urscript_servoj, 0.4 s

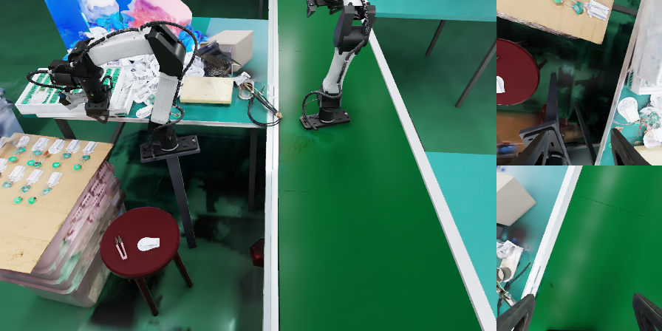R joints -13 78 99 -83 -7 -11, 280 -349 311, 48 2 -88, 2 -100 -1, 94. L joints 76 70 58 -72 12 -6, 84 500 139, 23 4 -97, 96 -15 22, 59. Camera -878 268 867, 63 -19 -75, -27 -96 2
servoj([-0.2190, 1.3542, 1.7239, -1.4533, -0.1233, -0.2002]) # right
rq_move(0) # right
servoj([1.3283, 1.2256, 1.0078, -1.2594, 0.2131, -0.1099]) # left
rq_move(96) # left

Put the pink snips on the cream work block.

servoj([1.5208, 1.3187, 0.9222, -1.1463, 0.2274, -0.1939]) # left
